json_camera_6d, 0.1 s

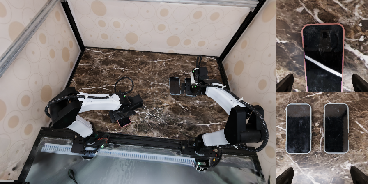R 325 -14 910, 3 6 100, 100 7 -4, 94. L -98 137 875, -15 32 93, 92 -30 26, 94. Camera 858, 2 -53 -84
{"right": {"position": [0.325, -0.014, 0.910], "rotation": [0.075, -0.995, 0.062, 0.997, 0.073, -0.038], "gripper": 0.094}, "left": {"position": [-0.098, 0.137, 0.875], "rotation": [-0.364, -0.897, 0.251, 0.919, -0.301, 0.255], "gripper": 0.094}}

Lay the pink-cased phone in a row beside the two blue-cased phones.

{"right": {"position": [0.325, -0.014, 0.910], "rotation": [0.075, -0.995, 0.062, 0.997, 0.073, -0.038], "gripper": 0.095}, "left": {"position": [-0.102, 0.125, 0.878], "rotation": [-0.371, -0.929, 0.009, 0.898, -0.356, 0.258], "gripper": 0.095}}
